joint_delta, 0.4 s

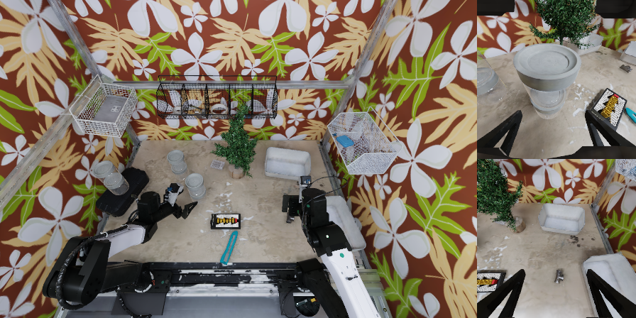R joints 12 37 42 -39 11 7, 249 -281 228, 83 -2 -56, -2 -100 1, 91. L joints -8 74 16 32 31 10, 310 168 110, 69 -62 -37, -66 -75 4, 91. Camera -119 -57 906, 63 0 -78, -1 -100 0

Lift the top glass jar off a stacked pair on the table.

L459600535605441477500
